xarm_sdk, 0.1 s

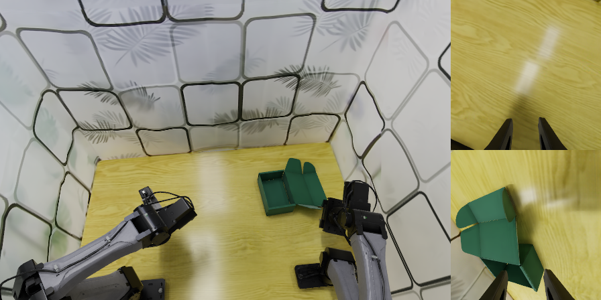R 163 -319 119, 45 6 -89, -86 30 -42, 40. L 179 204 151, 49 20 -85, 40 -92 2, 29. Camera -138 15 976, 56 -4 -83, -9 -100 -2
right.set_servo_cartesian([163.5, -318.7, 118.8, -155.0, 10.8, -104.3])
right.set_gripper_position(367)
left.set_servo_cartesian([179.4, 204.4, 150.7, 178.8, -31.9, 23.9])
left.set_gripper_position(273)

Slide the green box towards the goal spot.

right.set_servo_cartesian([181.3, -314.4, 111.9, -150.7, 12.5, -101.5])
right.set_gripper_position(371)
left.set_servo_cartesian([179.3, 204.6, 150.7, 178.8, -31.9, 23.9])
left.set_gripper_position(275)
